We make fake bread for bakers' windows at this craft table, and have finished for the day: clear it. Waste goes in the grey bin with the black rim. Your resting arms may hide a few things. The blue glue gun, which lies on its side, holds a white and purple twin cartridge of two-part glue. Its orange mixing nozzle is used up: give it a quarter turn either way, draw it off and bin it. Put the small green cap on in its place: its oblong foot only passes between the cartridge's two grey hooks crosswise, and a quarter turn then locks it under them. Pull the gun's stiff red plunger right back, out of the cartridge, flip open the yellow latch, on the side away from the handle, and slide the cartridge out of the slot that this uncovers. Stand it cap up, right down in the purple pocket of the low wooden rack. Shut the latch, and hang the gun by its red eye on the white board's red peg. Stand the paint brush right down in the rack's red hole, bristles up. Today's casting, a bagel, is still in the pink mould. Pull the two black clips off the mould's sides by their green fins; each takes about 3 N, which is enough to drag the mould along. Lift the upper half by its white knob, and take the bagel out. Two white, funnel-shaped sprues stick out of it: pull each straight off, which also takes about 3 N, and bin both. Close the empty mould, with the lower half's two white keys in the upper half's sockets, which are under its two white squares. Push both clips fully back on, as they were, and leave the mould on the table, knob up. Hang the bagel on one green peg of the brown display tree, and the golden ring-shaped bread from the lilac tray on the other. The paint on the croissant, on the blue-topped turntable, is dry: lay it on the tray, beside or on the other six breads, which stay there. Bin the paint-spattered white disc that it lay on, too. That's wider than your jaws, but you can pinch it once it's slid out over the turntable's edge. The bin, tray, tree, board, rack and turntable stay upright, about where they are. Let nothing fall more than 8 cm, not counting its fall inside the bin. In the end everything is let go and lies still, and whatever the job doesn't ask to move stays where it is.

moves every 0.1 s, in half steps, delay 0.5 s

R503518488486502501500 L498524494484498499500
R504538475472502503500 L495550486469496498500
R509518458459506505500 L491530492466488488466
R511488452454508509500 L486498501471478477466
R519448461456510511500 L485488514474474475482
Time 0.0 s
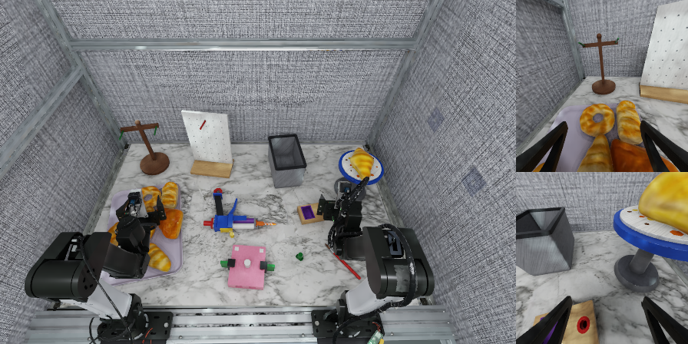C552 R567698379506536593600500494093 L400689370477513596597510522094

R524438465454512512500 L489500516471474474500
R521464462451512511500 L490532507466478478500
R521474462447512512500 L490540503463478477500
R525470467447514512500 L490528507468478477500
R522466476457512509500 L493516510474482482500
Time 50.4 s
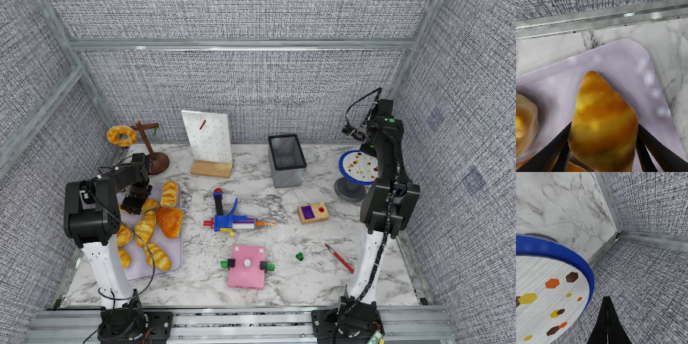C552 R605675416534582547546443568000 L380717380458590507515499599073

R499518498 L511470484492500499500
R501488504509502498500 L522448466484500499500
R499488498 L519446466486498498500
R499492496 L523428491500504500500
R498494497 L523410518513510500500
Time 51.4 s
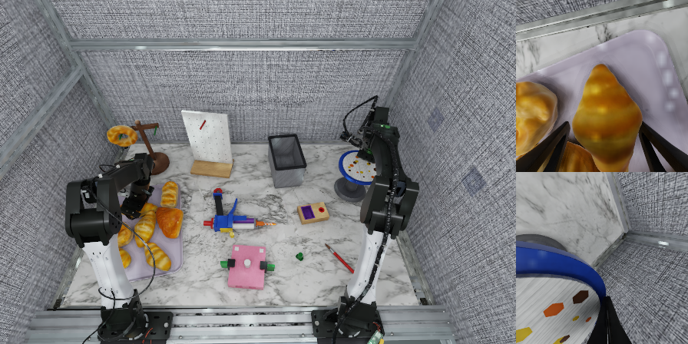C552 R605683416534583545546444569000 L383713376459591499515508598087

R495504486 L564462482518556497500
R494500482 L564466490520558497460
R494500482 L564472492522558496460
R488500477 L567474493522560496475
R483500470 L567472493524560495500
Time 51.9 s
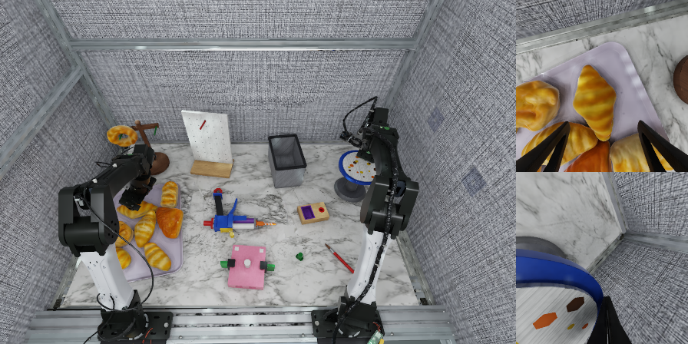C552 R606684418535581547546441567000 L389702376459590513530500595087

R479502465 L568472494524560495500
R475504463492500503500 L568472494524560495500
R472508466492500503500 L570472493524562495500
R473508470495500504500 L571474492524562495500
R474508472 L571474492524562495500
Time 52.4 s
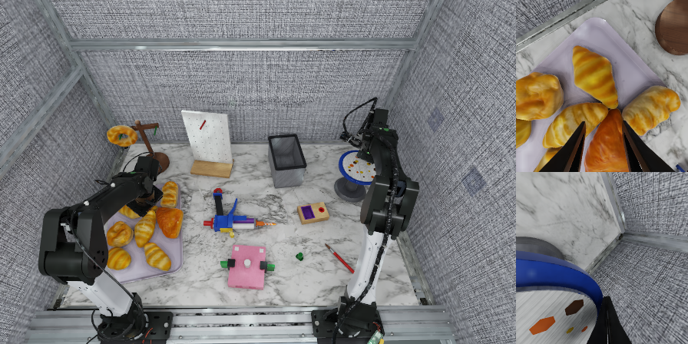C552 R606683417535580548546440566000 L400701369468590530560494580044

R477508472 L571474492525562494500
R477506475 L573474491525562494500
R477506475 L574474490526562495500
R477506475 L577472490526562495500
R477506475 L574472490528562494500
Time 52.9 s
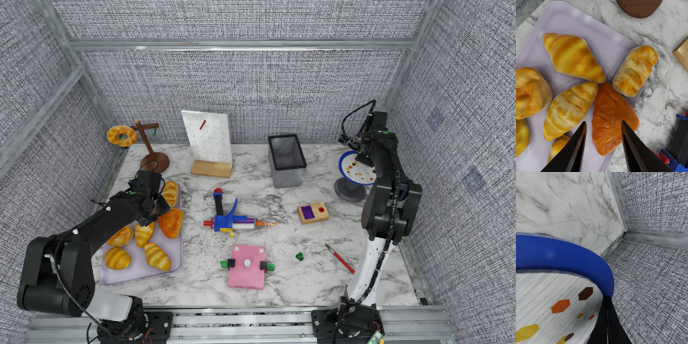C552 R603683412535581547546441567000 L410700362483588544583488555044

R481506481 L574472490527562493500
R486506488 L575472487527562493500
R488496491 L578472487527564493500
R490488490495500504500 L578472484528564491500
R490478490 L578472484528564491500
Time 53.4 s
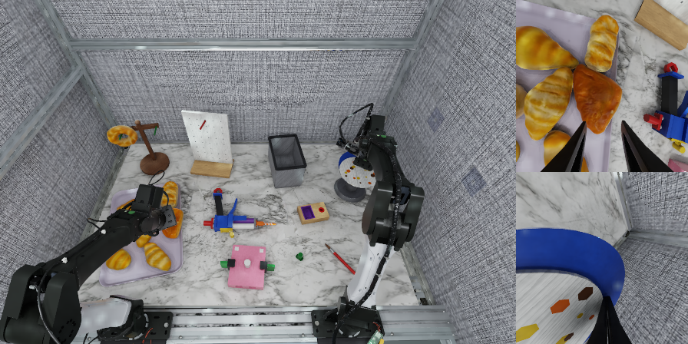C552 R600683407535581547546441567000 L422700355502585552596484523044

R490466490 L578472484528562491500
R492456499 L578470484530562490500
R493450508506500501500 L579472482530562490500
R501434524516502495500 L577470480530564490500
R506424535526504491500 L579470482532564489500
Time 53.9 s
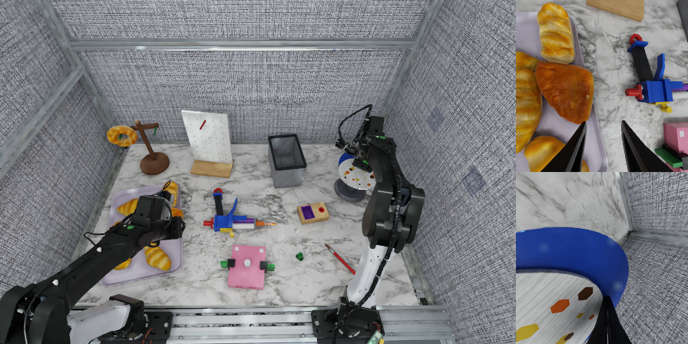C552 R599683406535582545546443568000 L432700349522582554598481489044

R497422522538504484500 L577470480532564489500
R486422505548506477500 L578470477532564489500
R473428473554506472500 L578470477530562487500
R465420463562508469500 L576470478530560487500
R480420483557508473500 L561472485526548488500
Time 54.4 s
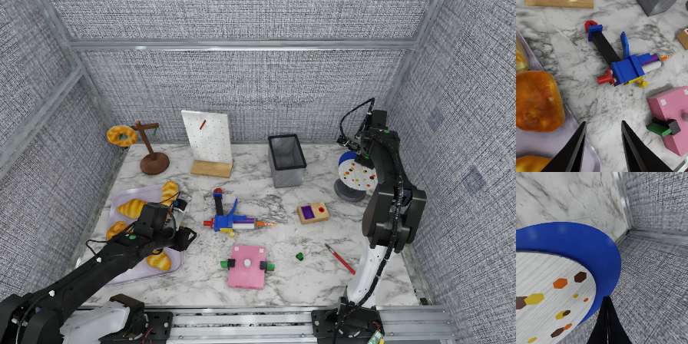C552 R599676406535582546546443568000 L443701343541578548588481456044

R482420486558510474500 L560476483523548488500
R480428480560510473500 L560478480523548488500
R481442474549510476500 L555478484523544488500
R476434468552508476500 L559478482524546485500
R478422467560510473500 L560478480524548485500
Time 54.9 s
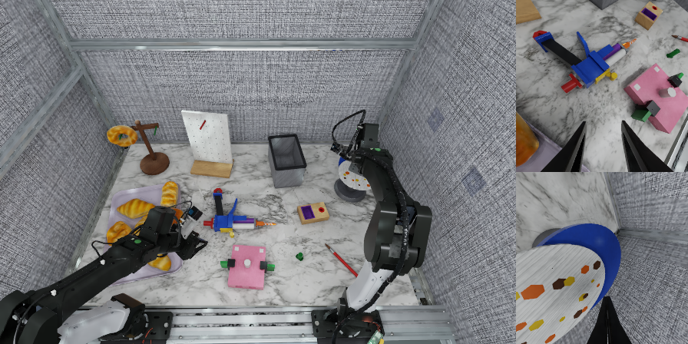C552 R592673396544568559537427557000 L454700337556573538568484429044

R482430466552510476500 L556478481522544486500
R476428461555510477500 L559478479522548486500
R473422457559510476500 L563474478524550485500
R479434461550510480500 L555472484521544485500
R478438457549510481500 L561466485524546482500
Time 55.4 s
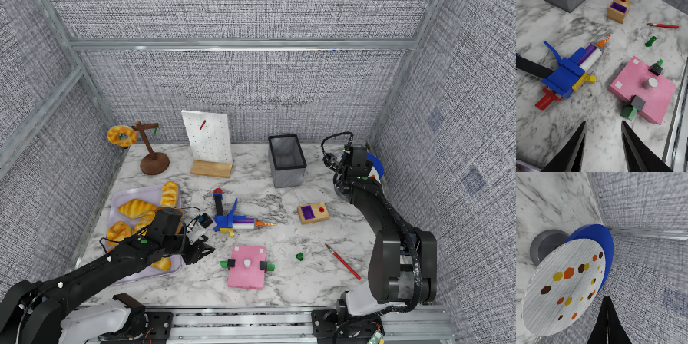C552 R586671387553548570527412539000 L461702333564571528551487415044

R477436455551510482500 L568462487526548481500
R466468448544504485536 L577464483523552481500
R464490452537500490536 L577468483521552482500
R477484469534502495523 L563464491520542480500
R490492483528502497500 L557464493519538479500
